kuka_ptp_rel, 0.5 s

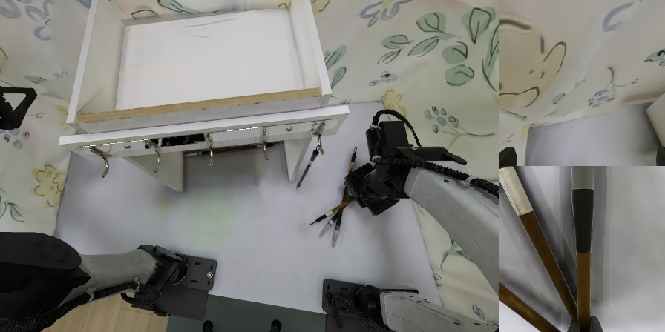R joints 7 88 48 -50 1 59, 239 -200 25, 1 -1 -100, -78 -62 0, 7. L joints 64 91 96 -61 48 48, 276 504 307, 83 1 -55, 1 -100 0, 94. Camera 89 12 614, 31 12 -94, 15 -99 -7

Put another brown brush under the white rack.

R: PTP_REL {A1 0.12, A2 -4.01, A3 7.68, A4 -12.04, A5 0.28, A6 0.32}
R: GRIP(0.0)
